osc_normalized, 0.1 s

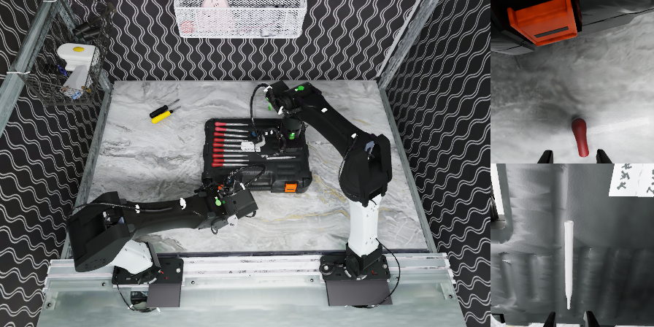R 346 -112 134, 0 0 -100, 100 4 0, 19. L 160 91 65, 38 0 -92, -22 -97 -10, 28. Camera -148 40 944, 48 -2 -88, -2 -100 2

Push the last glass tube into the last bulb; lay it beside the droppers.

[0.000, -0.002, 0.001, 0.000, 0.000, 0.000, 0.56, 0.000, 0.000, 0.000, 0.000, 0.000, 0.000, 0.39]
